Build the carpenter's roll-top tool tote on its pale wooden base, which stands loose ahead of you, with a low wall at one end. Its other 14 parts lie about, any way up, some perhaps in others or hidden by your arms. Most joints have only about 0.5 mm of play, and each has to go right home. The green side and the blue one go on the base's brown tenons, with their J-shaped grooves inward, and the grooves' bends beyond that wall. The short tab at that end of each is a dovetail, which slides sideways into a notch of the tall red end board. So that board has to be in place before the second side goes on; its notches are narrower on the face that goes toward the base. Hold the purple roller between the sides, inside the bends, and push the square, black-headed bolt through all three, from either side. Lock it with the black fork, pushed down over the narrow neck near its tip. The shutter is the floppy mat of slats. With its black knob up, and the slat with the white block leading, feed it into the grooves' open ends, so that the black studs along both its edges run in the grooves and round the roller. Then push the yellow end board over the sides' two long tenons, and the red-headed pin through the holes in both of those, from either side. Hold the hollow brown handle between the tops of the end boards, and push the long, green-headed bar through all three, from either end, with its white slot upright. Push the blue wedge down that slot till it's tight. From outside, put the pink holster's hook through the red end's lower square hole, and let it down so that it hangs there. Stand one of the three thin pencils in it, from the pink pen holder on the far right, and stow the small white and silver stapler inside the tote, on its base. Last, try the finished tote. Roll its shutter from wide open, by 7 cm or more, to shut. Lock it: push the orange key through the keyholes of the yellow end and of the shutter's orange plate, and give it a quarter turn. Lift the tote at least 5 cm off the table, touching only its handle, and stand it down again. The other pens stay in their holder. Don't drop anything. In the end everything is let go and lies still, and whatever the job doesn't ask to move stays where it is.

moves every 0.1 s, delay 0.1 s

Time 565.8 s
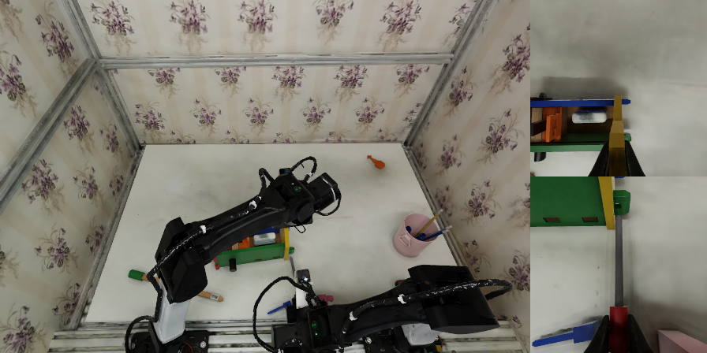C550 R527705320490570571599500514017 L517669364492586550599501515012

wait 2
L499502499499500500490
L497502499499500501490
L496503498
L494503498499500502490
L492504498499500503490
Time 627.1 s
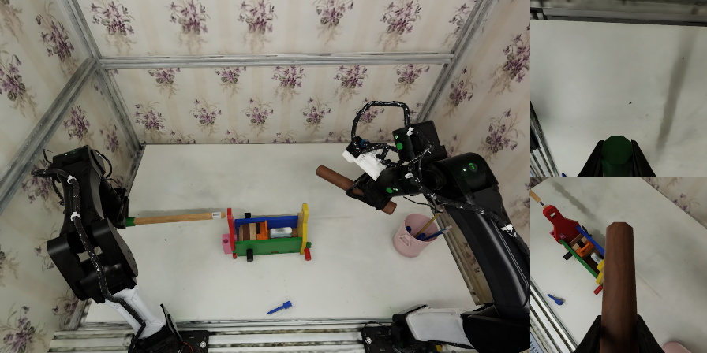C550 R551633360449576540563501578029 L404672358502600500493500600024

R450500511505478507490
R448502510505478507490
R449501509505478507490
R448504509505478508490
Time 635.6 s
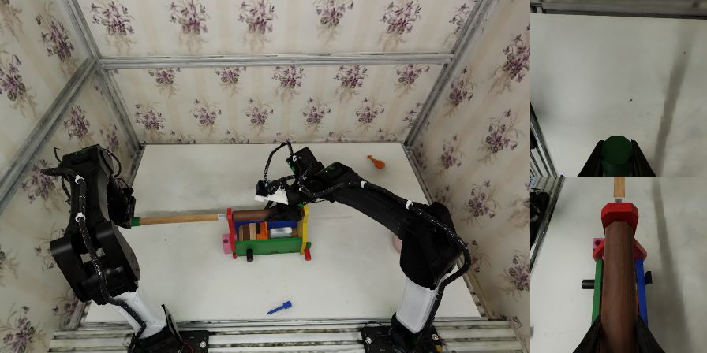C550 R503673366429570494492500600029 L407672359499600499494500600024

L508498499
L509499499
L510499499
L510499499
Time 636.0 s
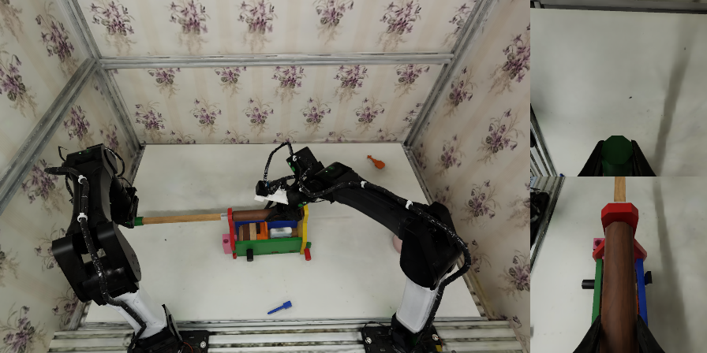C550 R503673366429570494492500600029 L409672359499600499494501600024

L510499498
L510498498
L510498498
L510497499
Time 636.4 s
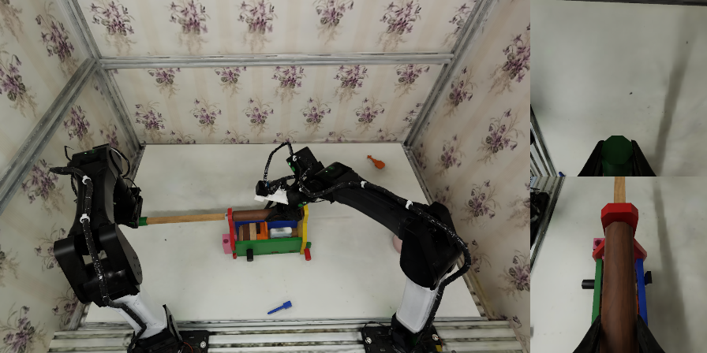C550 R503673366429570494492500600029 L413672359500600500494500600024

L510497498
L510497498
L510498498
L511498498
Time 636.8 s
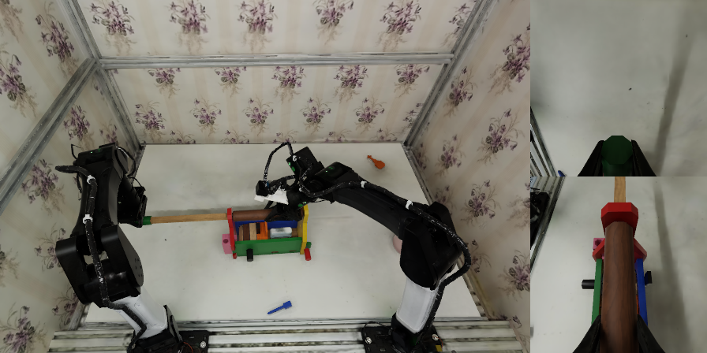C550 R503673366429570494492500600029 L415672360499600500494500600024

L511499498
L508499497
L504499497
L502499497
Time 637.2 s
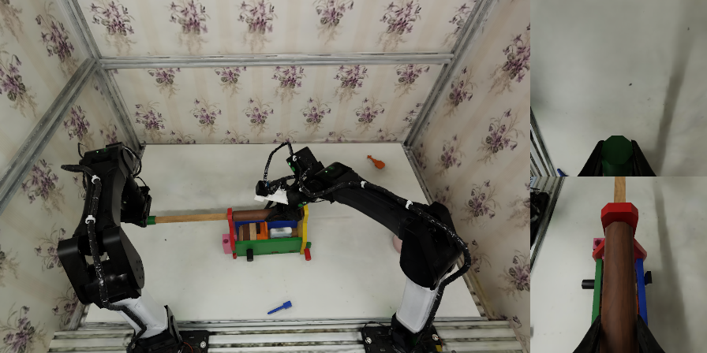C550 R503673366429570494492500600029 L418672360499600500494500600024

L501498498
L501498498
L501498498
L501499498
L501499498
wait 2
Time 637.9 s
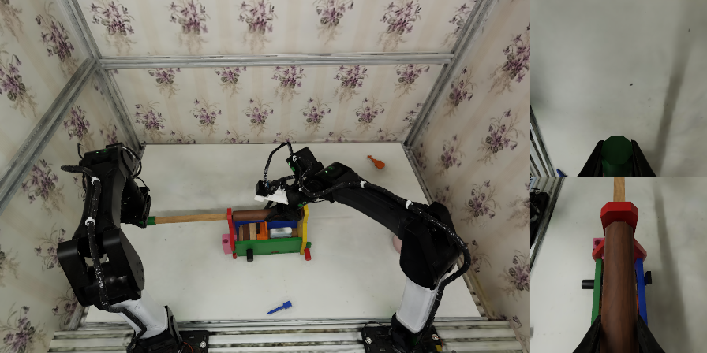C550 R503673366429570494492500600029 L418672359499600500493500600024

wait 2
L504500500
L507501499
L509500499
L510500499
L511500501
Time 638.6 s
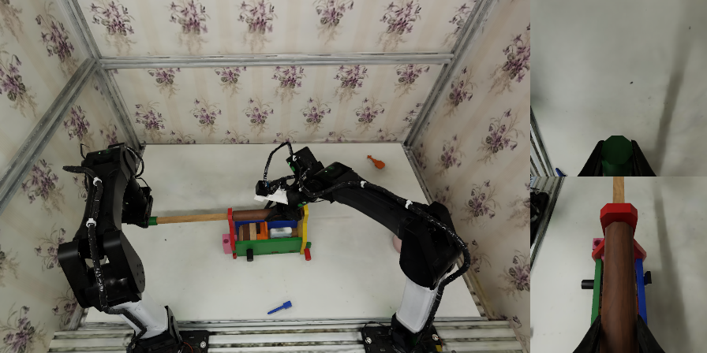C550 R503673366429570495492500600029 L420672359498600501493499600024

L511500501
L511501501
L510501500
L510501500
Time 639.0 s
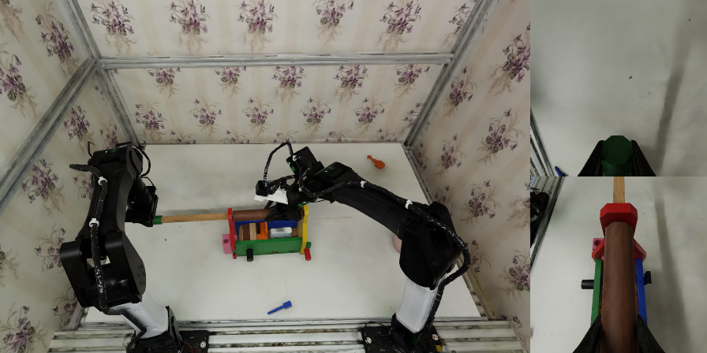C550 R503673366429570495493500600029 L423672360498600501493499600024

L510502500
L510502499
L511502499
L511501499
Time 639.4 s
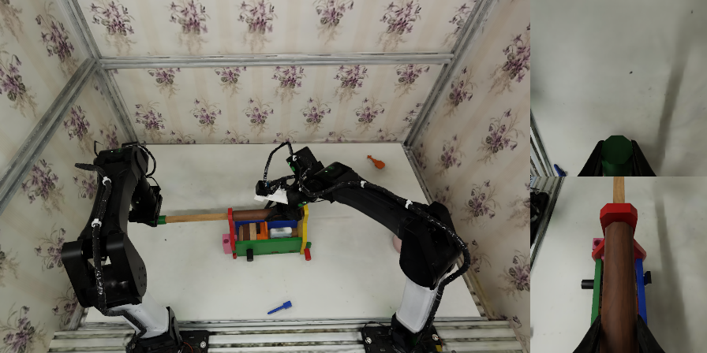C550 R503673366429570494493500600029 L425672360498600501493499600024

L511501499
L510500499
L510500500
L511500500
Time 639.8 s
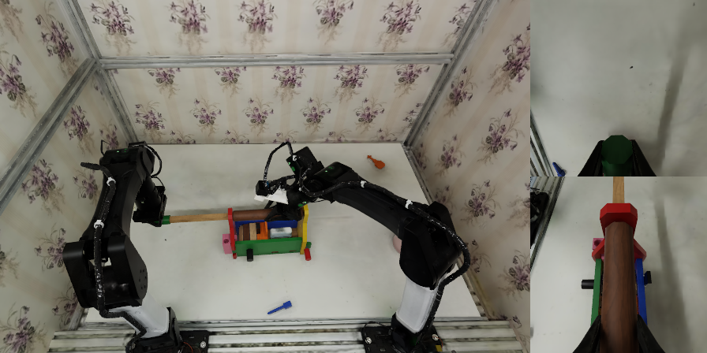C550 R503673366429570494493500600029 L428672360498600501493499600024

L511500501
L511501501
L511501501
L511502500
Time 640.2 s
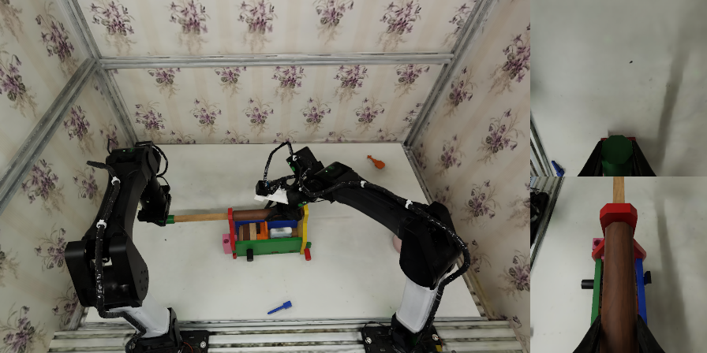C550 R503673366429570494493500600029 L432672360498600501493499600024

L511502500
L511502500
L511502499
L512501499
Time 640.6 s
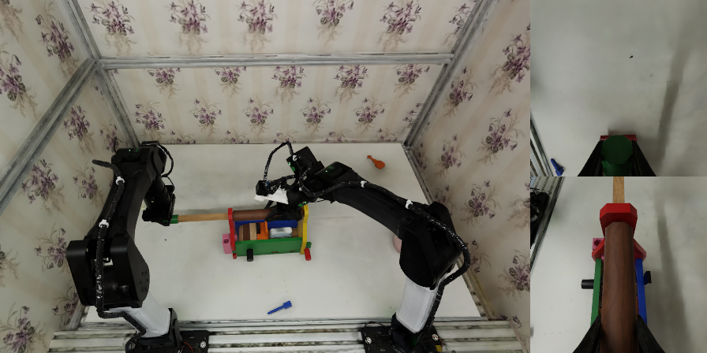C550 R503673366429570494493500600029 L434672361498600501493499600024

L512501499
L513501500
L515501501
L517501501
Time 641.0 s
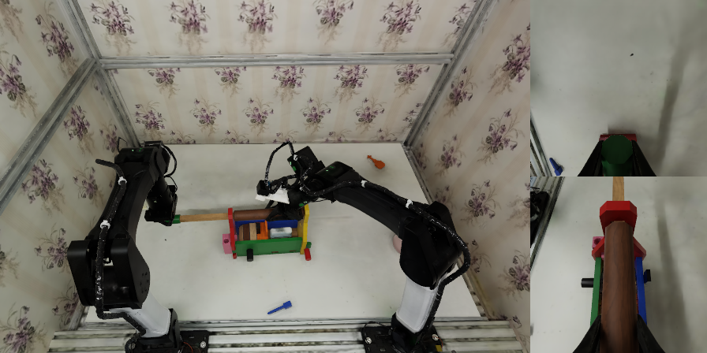C550 R504673366429570494492501600029 L435671360496600501492499600024

L519502503
L516502503498501497490
L515502502498501497490
L515503502498501497490
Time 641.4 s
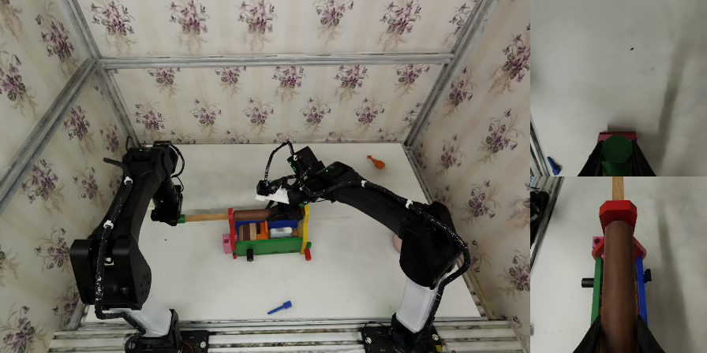C550 R504673366429570494493501600029 L439671361496600501492499600024

L518503502498501497490
L520503502498501497490
L520503501498501496490
L517502501498501496490
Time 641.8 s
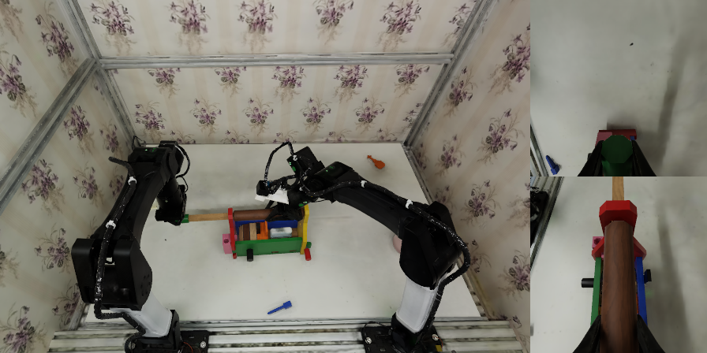C550 R504673366429570494493501600029 L442671361495600502492498600024

L516502501497501496490
L517502501497501496490
L519501502497501496490
L521502502497501496490
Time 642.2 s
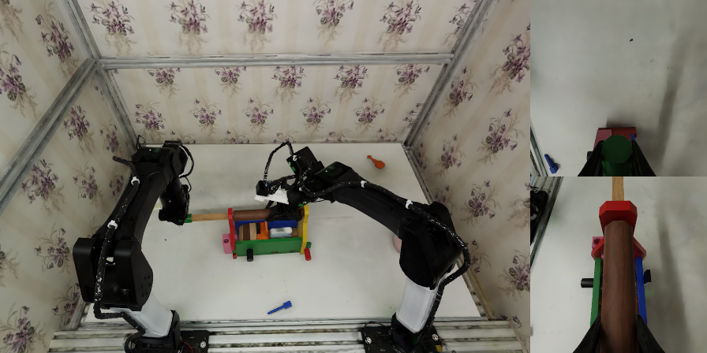C550 R504673366429570495493500600029 L443671361494600502492497600024

L523502502497501496490
R498498500 L524504502497501495490
R499498500 L522504502497501495490
L518503501497501495490
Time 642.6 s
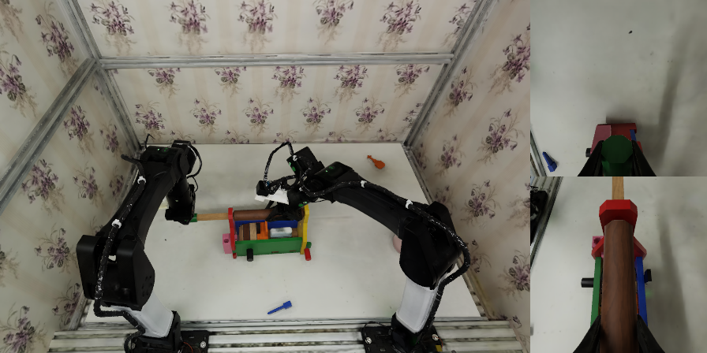C550 R504673366429570495493501600029 L447671361494600502492497600024

L518503501497501496490
L519503500496501495490
L520502500496501495490
L517502500496501495490
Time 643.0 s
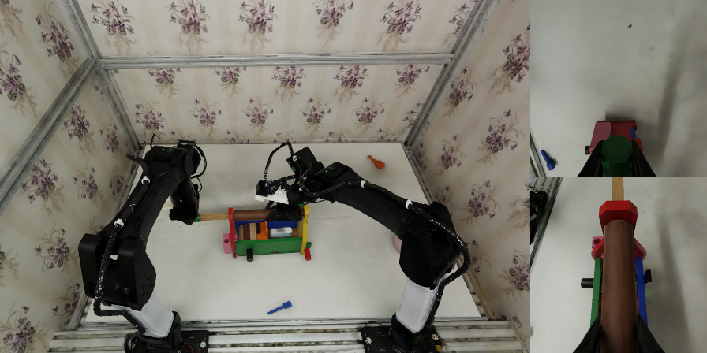C550 R504673366429570495493500600029 L450671362494600503493497600024

L517502500496500495490
L518502500496500495490
L517502500496500495490
L514502500496500495490
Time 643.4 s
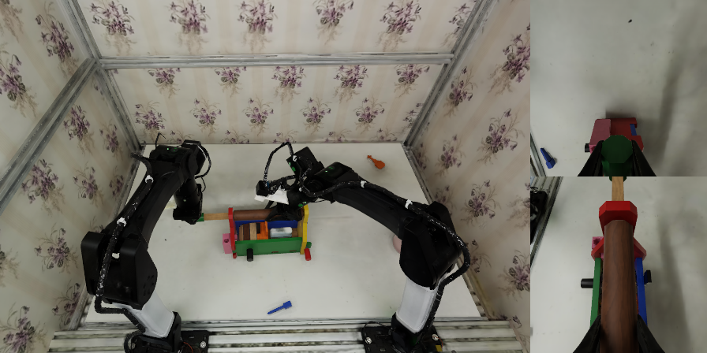C550 R504673366429570495493500600029 L452671362494600503493497600024

L511502500496500495490
L511502500497501495490
L511502500497501495490
L510502500497501495490
L510502500497501495490
L509502500498501495490
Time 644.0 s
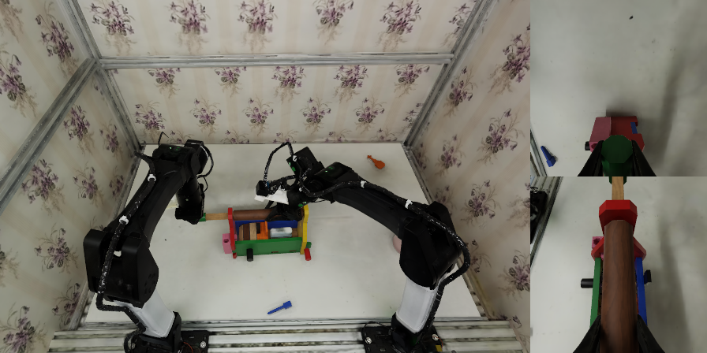C550 R504673366429570495493500600029 L453672362494600501493499600024

L508502500498500496490
L508501500499500496490
L508501500499500496490
L507501500500501496490
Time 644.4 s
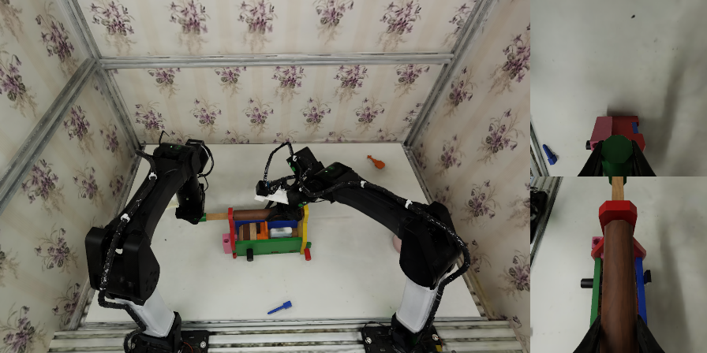C550 R504673366429570495493500600029 L453672362495600500493500600024

L507501500500501496490
L507501500500501496490
L506501500500500497490
L505501500
L505501500
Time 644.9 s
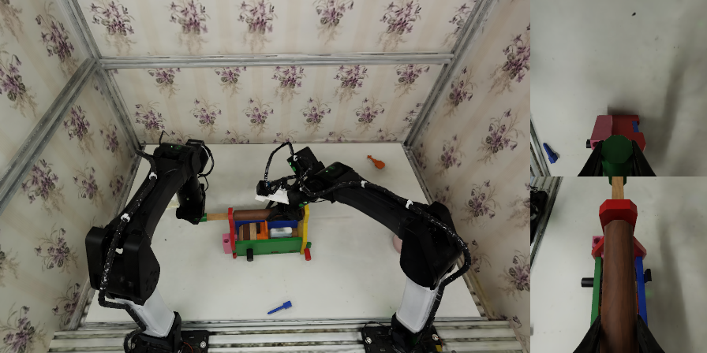C550 R504673366429570495493501600029 L454672362496600500493500600024

L504501500
L503501500
L496500500
L494500499
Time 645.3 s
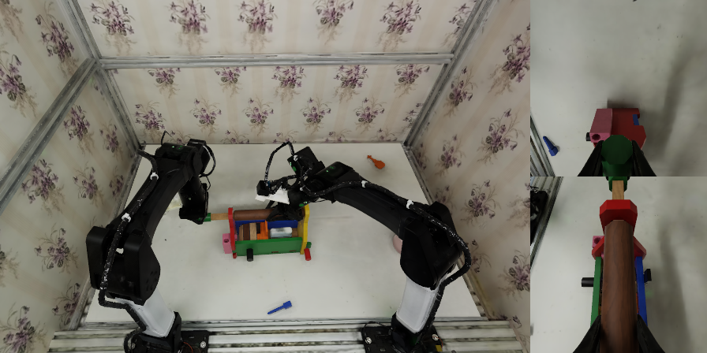C550 R504673366429570495493500600029 L457672362500600500493500600024

L493500499
L493500499
L500501500500501501490
L506501501500501499490
L507501501
L509500501
L510500501
L511500502
L512500502
L512500502
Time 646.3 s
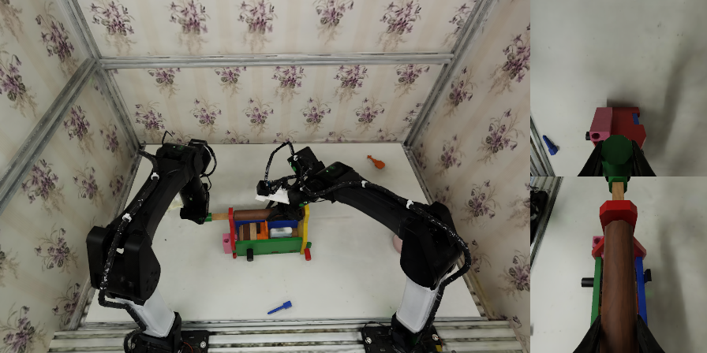C550 R504673366429570495493501600029 L458672362501600500493500600024

L515501503
L517501503
L522501503500501499490
L522500503
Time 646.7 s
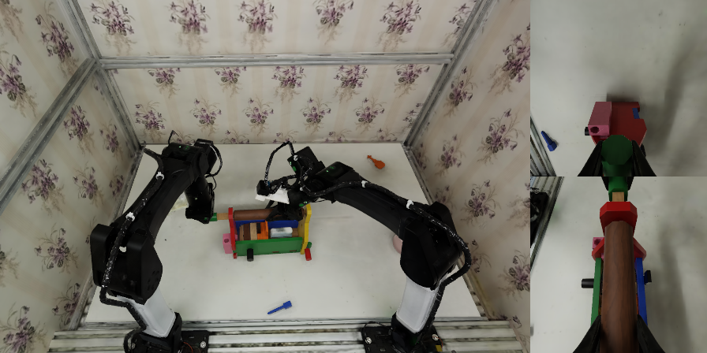C550 R504673366429570495493501600029 L462672362502600500493500600024

L523500504501502499490
R500502501 L519500504
R500502502 L514499504
R500502502 L510498503
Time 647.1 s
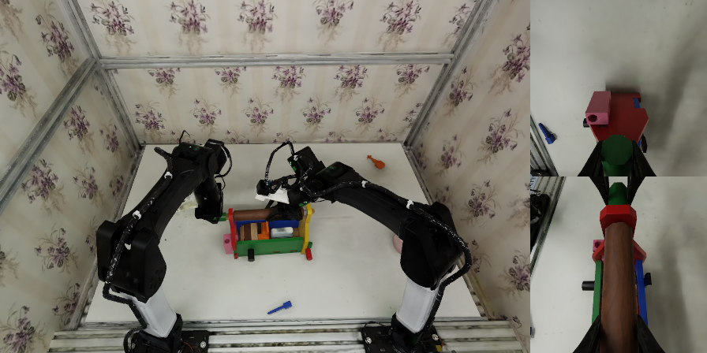C550 R504672366428569494493501600029 L467672363504600500493500600024

R501502502 L508498503
R501502502 L507498503
R501502502 L506498503
R501502501 L506498503
